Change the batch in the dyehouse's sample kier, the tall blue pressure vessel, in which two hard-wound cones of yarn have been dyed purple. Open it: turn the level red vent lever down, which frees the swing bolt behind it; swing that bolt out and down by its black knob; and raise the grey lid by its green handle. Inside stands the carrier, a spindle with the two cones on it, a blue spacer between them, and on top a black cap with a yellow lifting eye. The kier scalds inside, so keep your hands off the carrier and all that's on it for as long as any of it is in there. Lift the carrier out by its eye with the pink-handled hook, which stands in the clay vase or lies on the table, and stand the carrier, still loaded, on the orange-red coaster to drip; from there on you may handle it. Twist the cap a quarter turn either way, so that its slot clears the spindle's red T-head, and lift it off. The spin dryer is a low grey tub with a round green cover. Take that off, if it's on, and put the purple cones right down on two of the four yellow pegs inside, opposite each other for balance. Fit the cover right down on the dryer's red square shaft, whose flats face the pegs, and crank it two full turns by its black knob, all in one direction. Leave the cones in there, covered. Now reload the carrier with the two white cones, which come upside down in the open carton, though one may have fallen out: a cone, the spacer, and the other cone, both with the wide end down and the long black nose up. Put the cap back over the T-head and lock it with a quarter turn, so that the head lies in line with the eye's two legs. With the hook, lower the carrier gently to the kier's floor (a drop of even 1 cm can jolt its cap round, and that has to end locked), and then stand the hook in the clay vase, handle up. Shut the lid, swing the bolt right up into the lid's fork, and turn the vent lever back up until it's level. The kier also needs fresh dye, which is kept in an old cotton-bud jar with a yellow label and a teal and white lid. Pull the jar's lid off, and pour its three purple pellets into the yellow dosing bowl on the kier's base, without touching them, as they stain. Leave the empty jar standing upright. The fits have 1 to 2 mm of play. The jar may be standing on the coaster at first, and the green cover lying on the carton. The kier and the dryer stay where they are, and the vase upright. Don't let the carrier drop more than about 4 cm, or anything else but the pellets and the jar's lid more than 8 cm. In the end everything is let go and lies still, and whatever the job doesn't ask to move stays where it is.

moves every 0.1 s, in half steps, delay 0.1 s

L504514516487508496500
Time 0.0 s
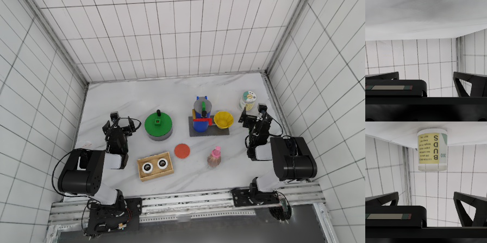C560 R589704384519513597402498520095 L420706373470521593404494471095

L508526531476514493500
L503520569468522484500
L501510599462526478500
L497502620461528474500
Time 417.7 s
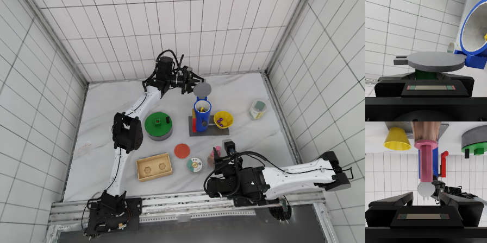C560 R536682325481531593402500480046 L524671399599516499484597480035

L497488480545498503500
L498488475554498504500
L499486473559498504500
L499488473559498504500
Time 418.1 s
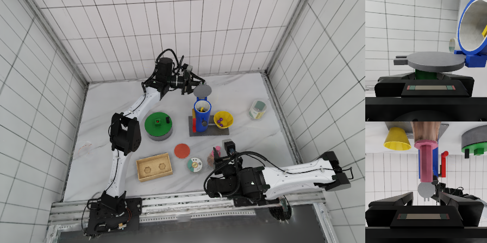C560 R536682325481531593402500480046 L524669396599516502484599498035

L499490473559498504500
L499492470561498502500
L499494470562498504500
L499496470562498504500
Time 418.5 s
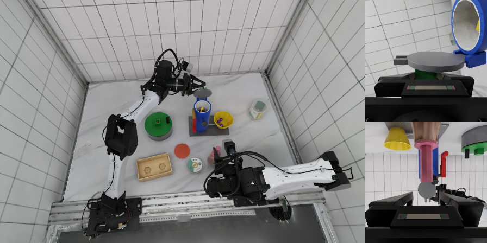C560 R536682325481531593402500480046 L524668392598516507483595525035

L498498472559498504500
L499500470561498505500
L498502472561498505500
L498504472562498504500
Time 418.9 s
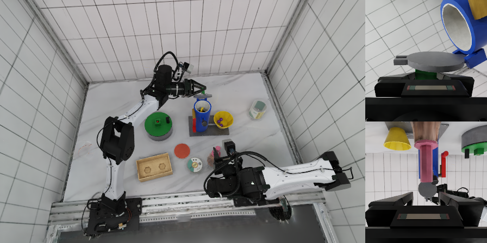C560 R536682325481531593402500480046 L524668387598515511482585549035

L498506472562496504500
L499508473562496504500
L499508473562496504500
L498510475559496504500
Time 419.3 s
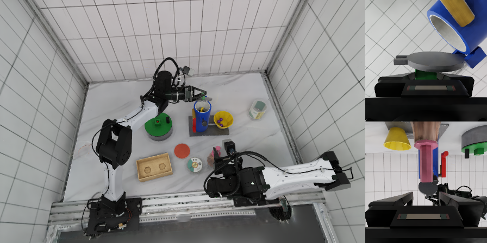C560 R536682325481531593402500480046 L524669382598512514481568571035

L498512475561496502500
L497514477559496504500
L499518479559496504500
L497520483554496504500
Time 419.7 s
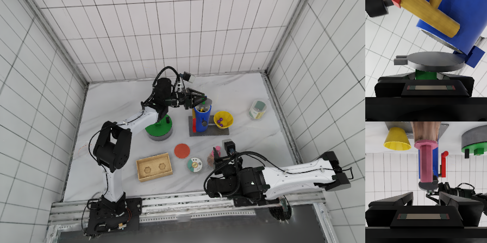C560 R536682325481531593402500480046 L525671378598509517481546587035

L499522484548496503500
L499520487542496503500
L499518493531496503500
L499518493531496503500
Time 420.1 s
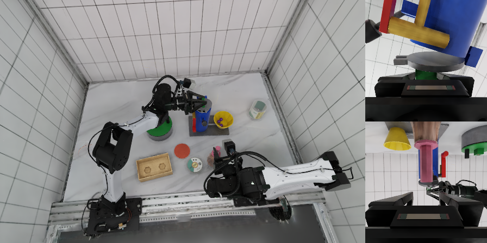C560 R536682325481531593402500480046 L525673376598506518481528594035

L499520493531496503500
L499520493531494503500
L501518496525496503500
L501516499517496503500
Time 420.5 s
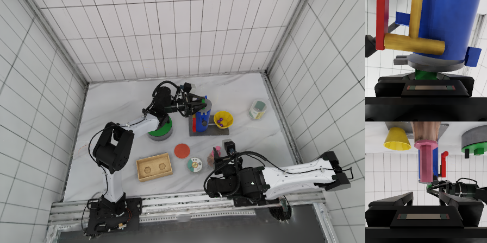C560 R536682325481531593402500480046 L525675374598504519481514597035

L501512501511496503500
L501512501508496503500
L501510501507496502500
L501510501507496502500
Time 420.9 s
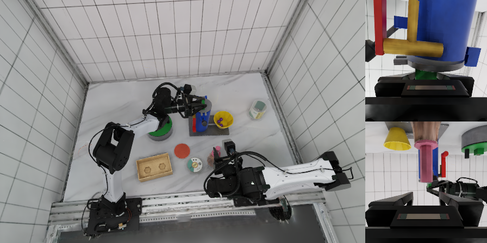C560 R536682325481531593402500480046 L525676374598503519481510598035

L501510501507496502500
L501508501504496501500
L500508503
L501506504
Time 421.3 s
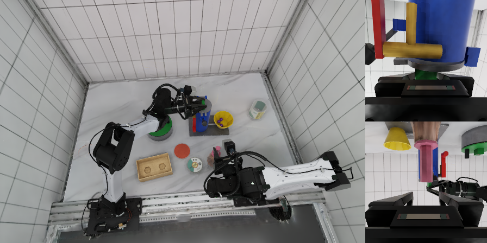C560 R536682325481531593402500480046 L525676373598503519481507598035

L501506504
L500506506
L499504504
L499504504
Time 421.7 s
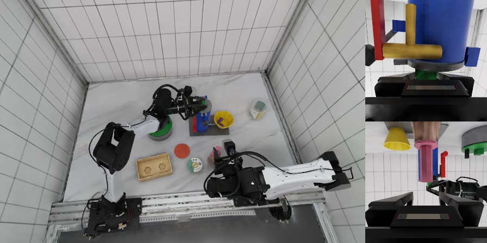C560 R536682325481531593402500480046 L525676373598503519480506598035

L499504504
L499504504
L499504504497496500514
L499504504497496500513
L497504503497498500509
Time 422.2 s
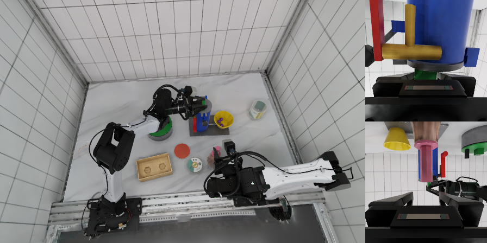C560 R536682325481531593402500480046 L525677374598504521478506597043

L496496499
L496496496
L497496494
R493490501499496499505 L485496493499508499500
R487482504496492499505 L472498491497510500500
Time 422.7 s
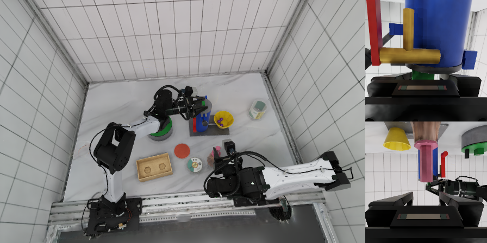C560 R536682325480531593402500479047 L526678374597504523477507597047

R476474512497486491500 L442510492487506504500
R467466521499482490500 L419520495479500510500
R460470533503476483500 L392512527467488515500
R451480539507470476500 L379500559460478519500
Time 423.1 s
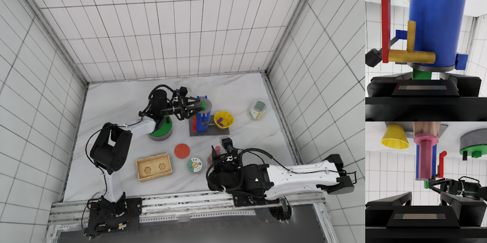C560 R534680327478533592403505475050 L518680375597507522477512597047

R446494550509464466500 L376496573459474521500
R436498557512460461500 L380486572464474518500
R437496573515462461500 L382488565466474517500
R435496583516464462500 L379498562464474515500
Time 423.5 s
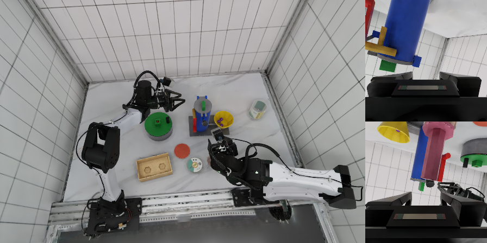C560 R531681336476536590409523466050 L497684388591523534460530587047

R455496572512476475500 L376508562464472515500
R468490556510486487500 L375524563462472515500
R477486531507490499500 L376544559457472514500
R481484518507494504500 L376554553456472512500
